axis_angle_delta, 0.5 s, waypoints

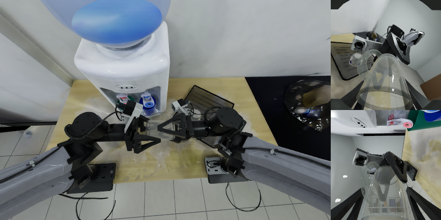R 126 -7 230, -2 100 -1, -1 -1 -100, 91. L 126 11 219, -2 -100 -5, -84 -1 54, 66. Camera 48 -3 563, 42 -5 -91, -5 -100 3

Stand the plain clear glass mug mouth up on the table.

right position: 0.4 -5.3 -3.0; rotation: -0.63 0.74 -0.25 10.0; gripper: 9.2
left position: -0.4 6.1 -2.9; rotation: 0.74 0.65 0.17 8.9; gripper: 4.5
